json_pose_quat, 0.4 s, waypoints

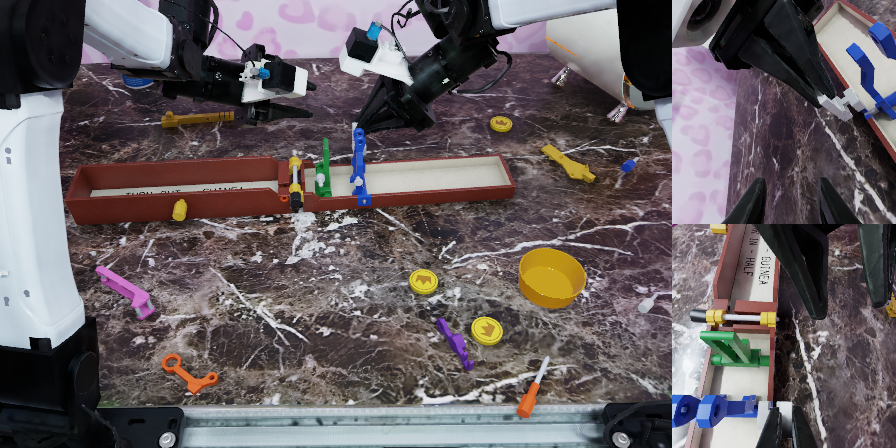R 414 14 83, -4 76 -65, 100 8 4, 6. L 442 96 106, 23 -89 -40, -69 14 -71, 35. Camera -219 45 540, 70 1 -72, 0 -100 -2
{"right": {"position": [0.414, 0.014, 0.083], "rotation": [0.298, -0.610, -0.671, -0.298], "gripper": 0.006}, "left": {"position": [0.442, 0.096, 0.106], "rotation": [0.118, 0.382, -0.746, 0.534], "gripper": 0.035}}

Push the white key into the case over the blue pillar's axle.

{"right": {"position": [0.415, 0.014, 0.080], "rotation": [0.297, -0.611, -0.672, -0.296], "gripper": 0.000}}
